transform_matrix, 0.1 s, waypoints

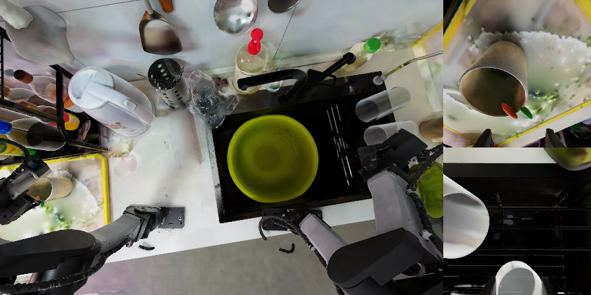R 199 -489 224, 11 -60 -80, -98 -18 0, 37. L 79 515 341, -6 15 -99, -60 -79 -8, 45. Camera 150 -4 873, 13 2 -99, 1 -100 -2
right matrix: 0.142 -0.984 0.111 0.199 -0.783 -0.180 -0.595 -0.489 0.605 -0.002 -0.796 0.224; gripper: 0.037
left matrix: 0.794 -0.605 -0.059 0.079 -0.593 -0.792 0.146 0.515 -0.135 -0.081 -0.987 0.341; gripper: 0.045

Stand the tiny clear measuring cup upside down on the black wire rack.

right matrix: 0.135 -0.986 0.101 0.198 -0.760 -0.168 -0.628 -0.494 0.636 0.008 -0.772 0.226; gripper: 0.000
left matrix: 0.766 -0.636 -0.099 0.071 -0.623 -0.771 0.132 0.526 -0.160 -0.039 -0.986 0.340; gripper: 0.044
